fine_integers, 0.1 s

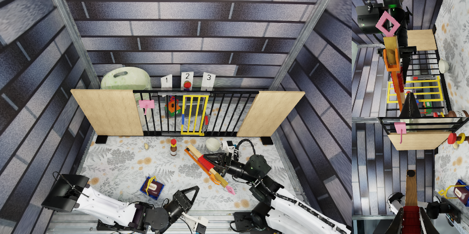R 185 -59 252, 39 92 -2, -2 -1 -100, 23. L 71 -13 223, 65 -76 -1, 1 3 -100, 0. Camera -128 70 886, 64 -1 -77, 0 -100 1
18464,-5948,25209,-15613,3283,-2955,2299,7082,-1324,22264,-6414,18270,-17813,0

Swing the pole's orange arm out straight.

18464,-5948,25209,-15613,3283,-2955,0,7035,-2316,22956,-6872,18000,-17598,4142
